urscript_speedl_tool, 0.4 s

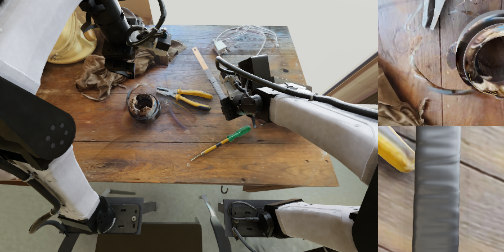R 126 515 284, -19 88 43, 92 1 40, 23. L -154 369 344, 4 99 11, -5 11 -99, 88. Camera 559, -1 92 38, 100 1 0

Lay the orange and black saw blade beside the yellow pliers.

speedl(in_tool([-0.001, -0.001, 0.000, 0.00, 0.00, 0.00]), a=5) # right
rq_move(255) # right
speedl(in_tool([0.001, 0.000, 0.000, 0.00, 0.00, 0.00]), a=5) # left
rq_move(11) # left
